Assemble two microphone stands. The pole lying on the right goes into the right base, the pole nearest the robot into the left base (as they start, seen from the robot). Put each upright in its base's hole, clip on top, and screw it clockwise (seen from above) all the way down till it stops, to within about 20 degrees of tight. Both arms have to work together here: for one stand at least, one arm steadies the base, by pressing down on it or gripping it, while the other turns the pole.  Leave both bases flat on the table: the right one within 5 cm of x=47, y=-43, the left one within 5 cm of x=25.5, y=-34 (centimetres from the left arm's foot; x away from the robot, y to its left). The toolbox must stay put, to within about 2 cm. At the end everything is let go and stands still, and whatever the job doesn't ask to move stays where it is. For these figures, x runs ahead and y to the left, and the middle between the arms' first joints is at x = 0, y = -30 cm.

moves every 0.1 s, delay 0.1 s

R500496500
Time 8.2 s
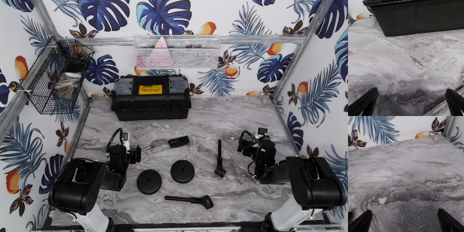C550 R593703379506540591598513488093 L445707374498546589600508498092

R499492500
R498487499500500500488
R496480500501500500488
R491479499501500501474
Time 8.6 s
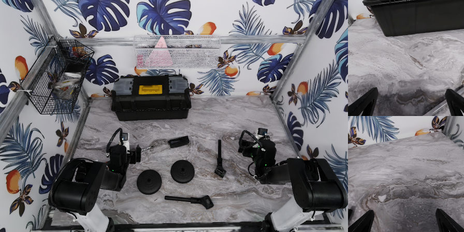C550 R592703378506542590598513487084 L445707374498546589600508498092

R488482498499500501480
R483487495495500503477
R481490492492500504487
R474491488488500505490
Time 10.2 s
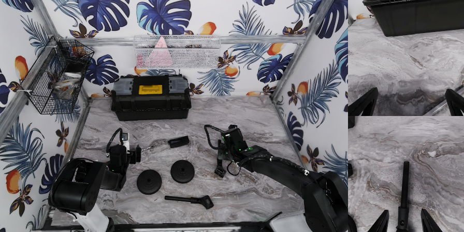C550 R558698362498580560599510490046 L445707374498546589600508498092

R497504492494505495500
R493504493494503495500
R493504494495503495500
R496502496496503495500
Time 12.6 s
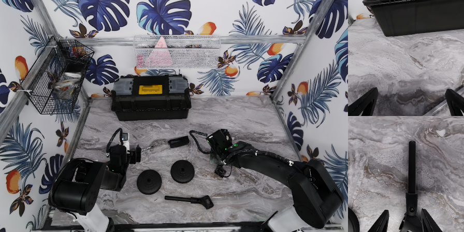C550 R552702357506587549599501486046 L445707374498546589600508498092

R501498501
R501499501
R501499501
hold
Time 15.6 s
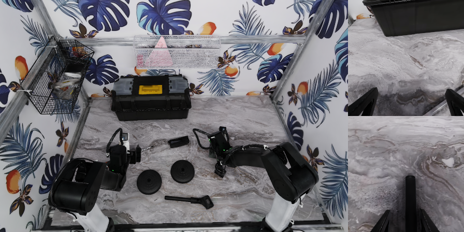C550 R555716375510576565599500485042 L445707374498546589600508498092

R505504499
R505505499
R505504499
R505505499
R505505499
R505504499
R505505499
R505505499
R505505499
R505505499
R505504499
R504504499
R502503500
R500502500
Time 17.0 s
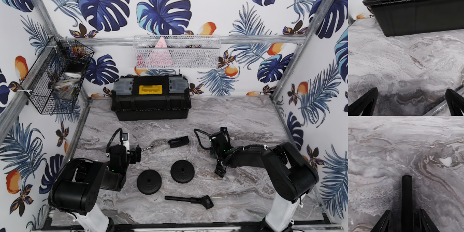C550 R557716375510576565599500484042 L445707374498546589600508498092

hold
hold
hold
R500502499
hold
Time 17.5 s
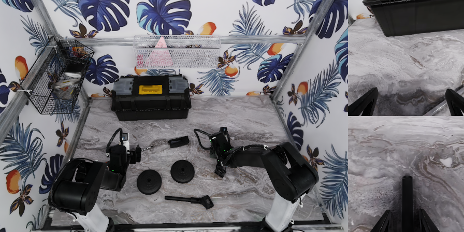C550 R557716375510575565599500485042 L445707374498546589600508498092

hold
hold
R499501500500499500460
R500501500500500500460
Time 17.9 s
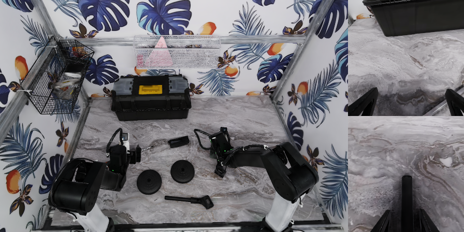C550 R557717375510575565599500485030 L445707374498546589600508498092

R500501500500500500481
R500501500500500500486
R500501500500500500486
R500501500500500500486
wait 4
R500495499 L501496499500500500494
R500489499 L503492498500500499494
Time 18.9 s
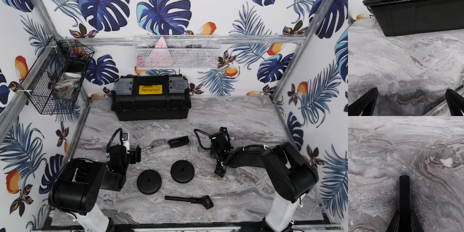C550 R557717375510575565599500485015 L445707374498546589600508498091

R498476498498500502490 L506481494498500497483
R496463497497500503490 L508471492497500495486
R491452495493500507490 L513463490493500490486
R486444494491500511490 L516462489489500487493
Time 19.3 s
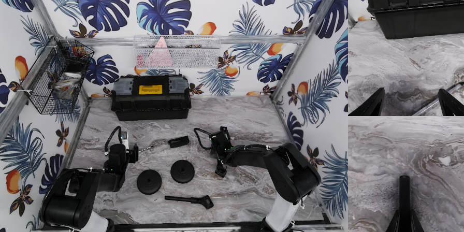C550 R556714374510578562599499486015 L446700373500545589600505498072

R482450489486501515490 L517467485483500483500
R481459481481501517490 L517475480478500481500
R481468475477502517490 L519481476474500480500
R480470472476502517490 L521483473473499479500
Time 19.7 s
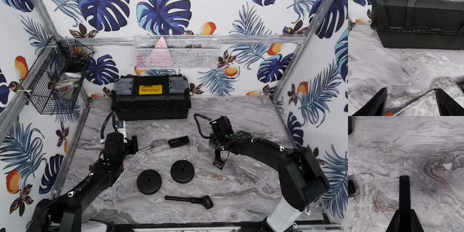C550 R551700375499584554598511485015 L449683372506550586599489500067

R478473471475503517490 L526485468472498480500
R477479470473504516490 L529486464472497480500
R476489468472505514490 L532489460472496482500
R476494466471506513490 L532490459473494483500
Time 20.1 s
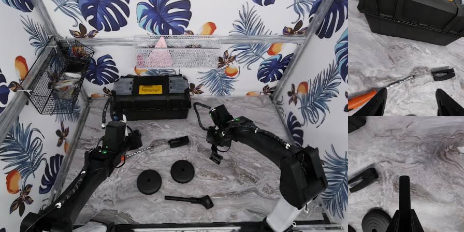C550 R544692371486592536595523480015 L457674367516565575595470505067

R482495470477505510490 L522495466478494488500
R480493471479505510490 L521495467479493489500
R477491471479506510490 L522494467478491490500
R479491476482505508490 L520493473481493492500
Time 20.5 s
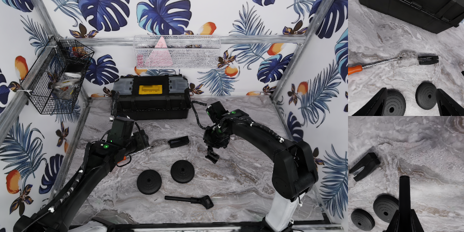C550 R539692366479596517592525469015 L466670358523575562590460516067

R477491476481505508490 L521490472481491493500
R475490473479506508490 L521491469479489493500
R478490475482505507490 L519492472481491495500
R476489474480506508490 L519491471481489496500
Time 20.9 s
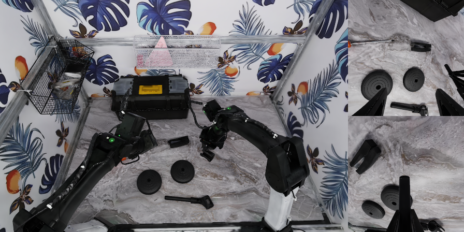C550 R534692363473596503588526460015 L476666352527582551585455527067

R476489472478506508490 L518491469479487497500
R478488476481505507490 L516492472481489498500
R477489474480506506490 L516491471481488500500
R476488471478506506490 L516491468479486501500
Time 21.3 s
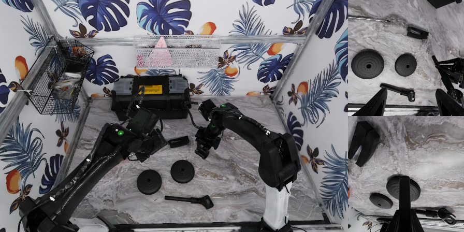C550 R528693360467594491584525451015 L484661345528587540580456540067

R479487474480506505490 L515492470482488501500
R477488472478506506490 L513492471482487502500
R477488471477507505490 L509494471482487504500
R480488474479506505490 L508494476485489504500
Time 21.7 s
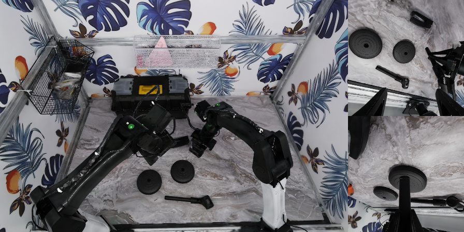C550 R522693356462590478579520443015 L491657339527592530575461554067

R479489474479506504490 L503498479488491504500
R481490474479507504490 L497501482490493504500
R481490475479507503490 L497500485491494504500
R485489478483505503490 L498500489493496503500
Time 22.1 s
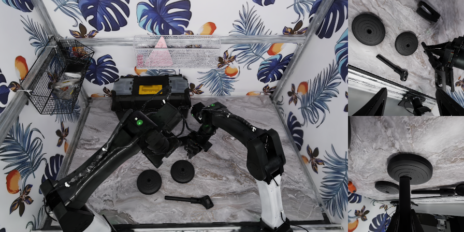C550 R517694353457584467575513435015 L495655335524594523571467562067

R487489479485504502490 L498501491495498503500
R488488481486503502490 L496502491496499503500
R488489481486503502490 L497501492496499503500
R488490481486503502490 L497501493497500502500
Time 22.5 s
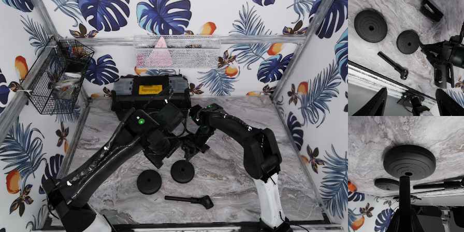C550 R515695350455580461572508431015 L495655334523595522569469565067

R490490481487503502490 L497501494497500502500
R490489482487503501490 L497501494497500502500
R490489482487503501490 L497501494497500502500
R492490483489502501490 L497501494497500502500
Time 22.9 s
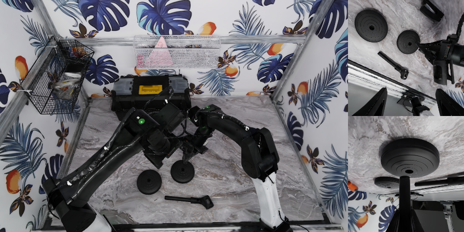C550 R513695349452577458570504429015 L495655334523595522569469565067

R493488484491501501490 L497501494497500502500
R495487485492500501490 L497502494497500502500
R496487486493500501490 L497501495497500502500
R496487486493500500490 L498501496
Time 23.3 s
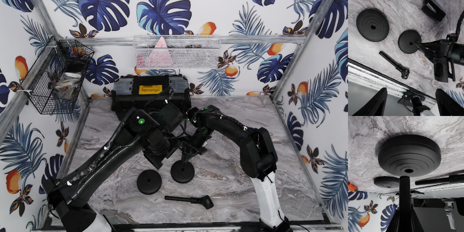C550 R512696349452576456569502428015 L494655333522595520569470566067

R496488486493500500490 L499501497
R496488486493500500490 L499501498
R496488486493500500490 L500501498
R497488486493500500490 L500501498
R497488486493500500490 L500501498
R496488486493500500490
R496488486493500500490 L499500498
R497488486493500500490
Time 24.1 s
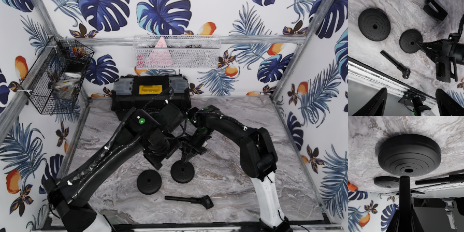C550 R512696348451576456569502427015 L494655333521596519570471566067

R496488486493499500490
R497488486494499500490
R496487486494499500490
R497487486494500501490
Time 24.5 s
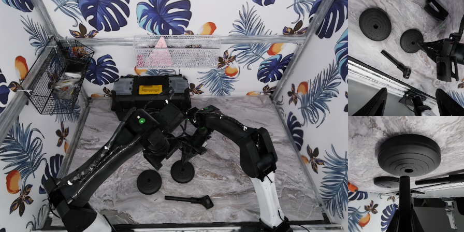C550 R512696348452575456569502427015 L494655333521596519570472566067

R497487486494500501490
R497487486494500501490
R497487486494500500490
R497487486494500500490
R498488487494499500490
R498489489495499500490
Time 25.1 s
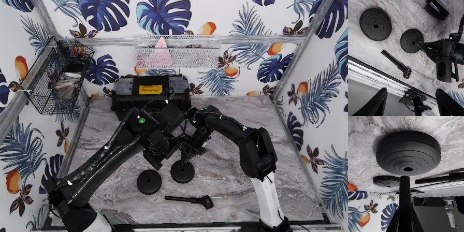C550 R511696348452575455569501427015 L494655333521596519570472566067

R499489490495500500490
R498489491496500501490
R498489491496500501490
R498492492496500501490
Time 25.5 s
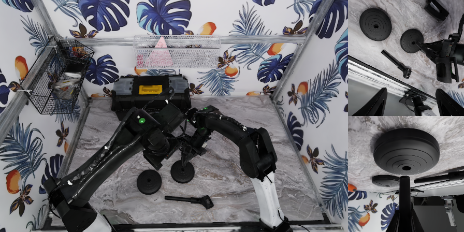C550 R511695347452574454569500427015 L494655332521596519570472566067

R498495492496500500490
R497501493496499500490
R497507494496499500490
R497507494496500500490
R497509493496500500490
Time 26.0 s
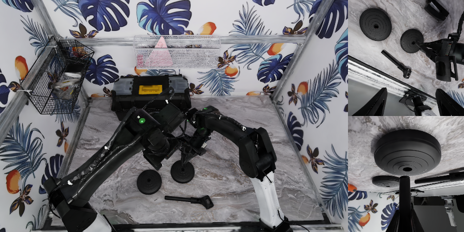C550 R511697347451574454569500427015 L494655332521596519570472566067

R497508493496500500490
R497505493497500500490
R497504493496499500490
R498504492496499500490
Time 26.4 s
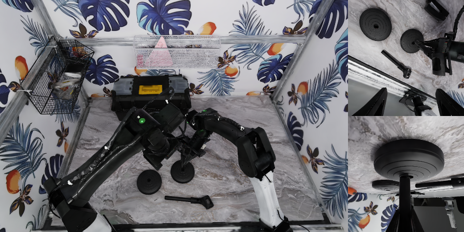C550 R511700348451574454569500427016 L494655332521596519570472566067

R498505492496499500490
R499507492496499499490
R499509492497499499490
R500511493497499498490
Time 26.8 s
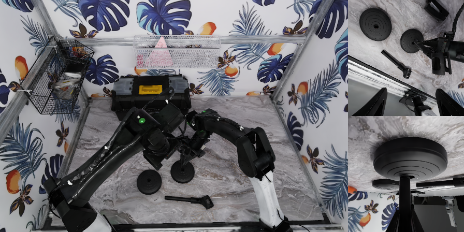C550 R510700347449573454568501427016 L494655332521596519570472566067

R501512493497499497490
R503512494498499496490
R503512495499499496490
R504512495499499495490
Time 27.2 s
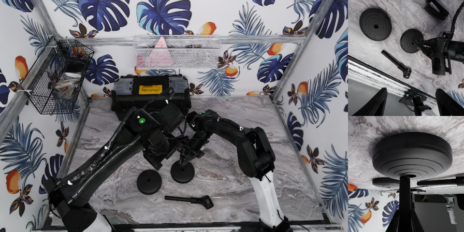C550 R509700347447570453568502427016 L494655332521596519570472566067

R505512496499498494490
R505512496500498494490
R505512496500498494490
R505512496500498494490
R505512496500498494490
R505512496500498494490
R506512495500498494490
R508512494500498494490
R510512493500498494490
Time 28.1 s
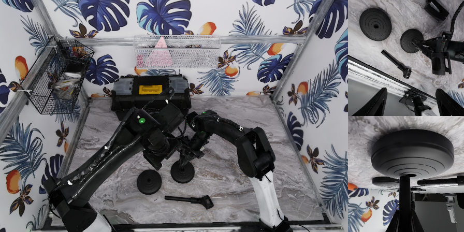C550 R509700346446569452568502426016 L494655332521596519570472566067

R512512493500498494490
R513512494501498493490
R513512496502498493490
R512512497502498493490
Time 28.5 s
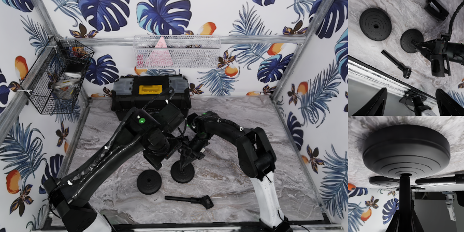C550 R509700345446568451568501426016 L494655332521596519570472566067

R512512497502498493490
R512512497501498493490
R512512498501498493490
R512512498501498493490
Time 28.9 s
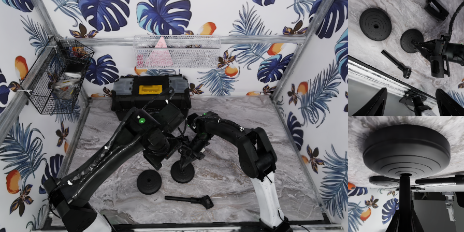C550 R509700345446568451568502427016 L494655332521596519570472566067

R512512497501498492490
R511512497501498492490
R511512497501499492490
R512512498501499492490
R513512498501499492490
R514512499501499492490
R515512499501499492490
R517512500501498492490
R517512499501498492490
R517512499501498492490
R514510498500498493490
R509504498499499496490
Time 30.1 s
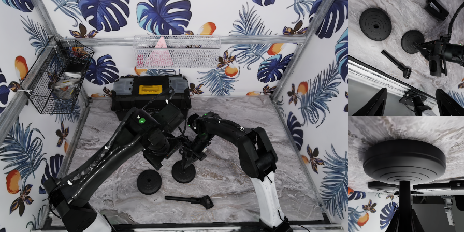C550 R512702345449572452569501428016 L494655332521596519570472566067

R508502498498500497490
R508502498498500497490
R508502498498500497490
R508502498498500497490
R508502498498500497490
R508502498498500497490
R508502498498500497490
R507502498498500497490
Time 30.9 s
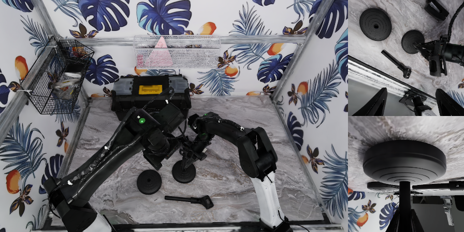C550 R512702345449572452569501428016 L494655332521596519570472566067

R505502498498500497490
R503502497
R503502497
R503502498 L505502505
R503502497 L510504509500500501500
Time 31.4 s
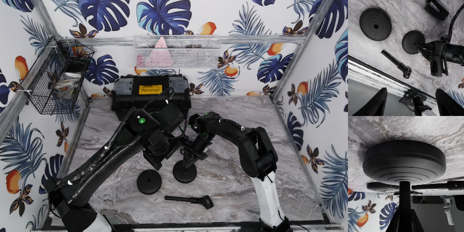C550 R513702345449572452569500428016 L494655333521596519570472566067

R503502497 L520508519499500502500
R503502497 L527511525498500503500
R503502498 L526511526498500503500
R503502497 L523516524496500505500
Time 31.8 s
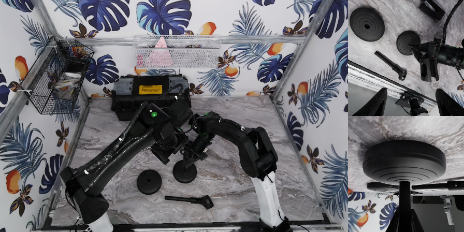C550 R513702345449572452569500428016 L501658339519597517570474566067

R503502498 L520519521495500506500
R503502498 L516517517495500506500
R503502498 L509524511494500507500
R503502498 L502525505493500508500
